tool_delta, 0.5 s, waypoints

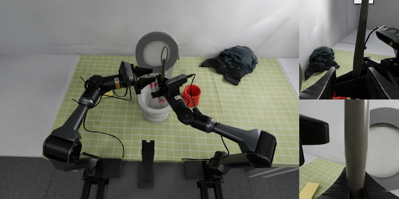R 51 572 483, -44 2 90, 90 -5 44, 9. L 15 524 455, 97 1 25, 25 2 -97, 37. Camera 934, 1 84 54, 100 -1 0

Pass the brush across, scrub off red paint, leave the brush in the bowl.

R500501500501500500491 L523507495500505502501
